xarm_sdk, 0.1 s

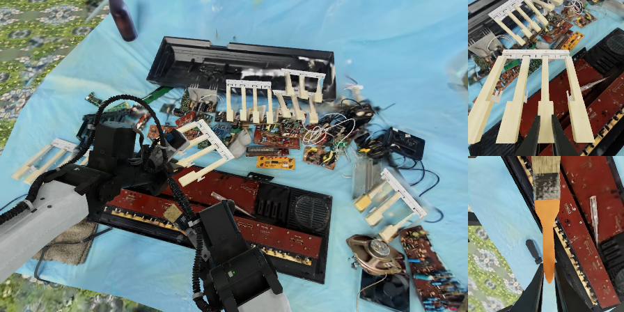R 244 7 111, 16 29 -94, 90 -44 2, 16. L 414 161 128, 59 -38 -72, -60 -80 -7, 15. Camera 183 -49 682, 47 13 -87, 26 -97 0
right.set_servo_cartesian([244.4, 6.8, 111.1, 178.6, -19.2, 64.3])
right.set_gripper_position(143)
left.set_servo_cartesian([414.1, 160.5, 127.9, -174.7, -44.1, -40.6])
left.set_gripper_position(136)

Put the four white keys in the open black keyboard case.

right.set_servo_cartesian([227.1, 43.0, 98.0, 179.5, -20.4, 74.2])
right.set_gripper_position(0)
left.set_servo_cartesian([417.3, 164.2, 133.8, -175.7, -43.3, -32.5])
left.set_gripper_position(0)
